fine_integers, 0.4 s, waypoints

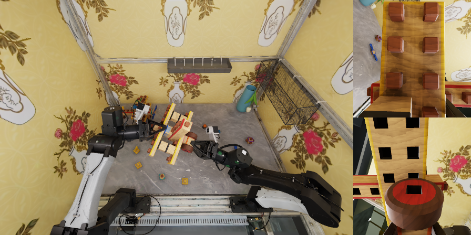R 169 0 343, 25 90 35, 36 25 -90, 31. L 200 125 407, 22 -96 -18, -36 -25 90, 63. Camera -141 58 882, 65 1 -76, 0 -100 -2
16908,14,34294,-12243,-106,-4873,3052,19975,12475,40666,17670,-1738,4743,6323

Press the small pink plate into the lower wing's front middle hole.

17089,690,34928,-12230,-214,-4941,0,19013,11996,40241,17588,-1820,3898,2192
